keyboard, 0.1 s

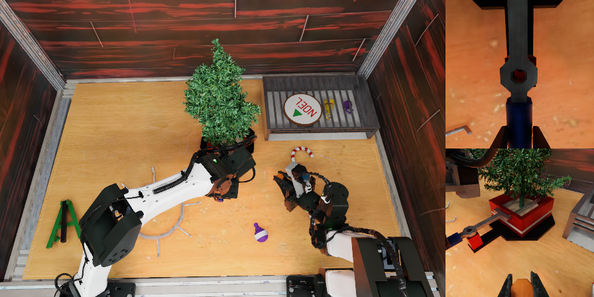R 151 815 323, -63 26 73, 76 1 65, 16. L -18 861 304, 2 98 22, 99 0 -11, 20. Camera 924, -1 89 46, 100 2 0

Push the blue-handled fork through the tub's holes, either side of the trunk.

R> x16 L> a1 s3 x20
